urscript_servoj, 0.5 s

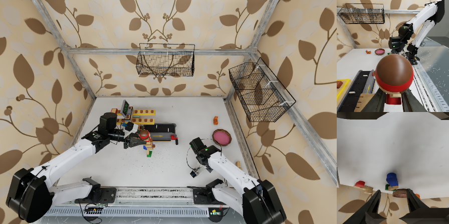R joints 26 61 30 -54 25 -105, 169 -304 61, 25 -35 -90, 78 63 -3, 55. L joints -25 69 45 -8 65 30, 208 43 256, -5 -97 -23, -100 5 1, 31. Camera -112 -76 867, 63 1 -78, 1 -100 0
servoj([0.4475, 1.0644, 0.5228, -0.9388, 0.4439, -1.8316]) # right
rq_move(106) # right
servoj([-0.4301, 1.2068, 0.7818, -0.1423, 1.1411, 0.5224]) # left
rq_move(171) # left

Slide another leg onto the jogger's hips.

servoj([0.3952, 1.0899, 0.4689, -0.8545, 0.4438, -1.8892]) # right
rq_move(103) # right
servoj([-0.4299, 1.2000, 0.7830, -0.1309, 1.1442, 0.5174]) # left
rq_move(238) # left
